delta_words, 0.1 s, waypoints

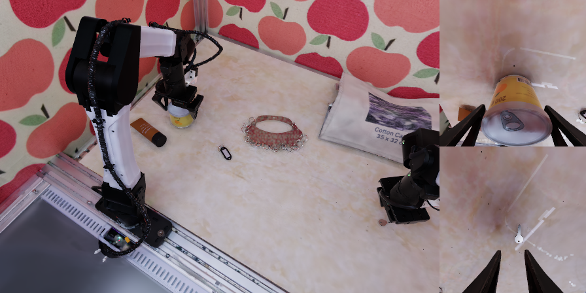R 397 649 244, 11 99 3, 7 2 -100, 37. L -127 650 566, 0 100 -1, 93 0 -37, 92. Camera 696, -1 83 56, 100 1 0

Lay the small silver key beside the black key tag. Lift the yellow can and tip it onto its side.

R right 4 down 12 near 18 tipnear 2 cw 1 tipright 1 open 1 L away 2 cw 1
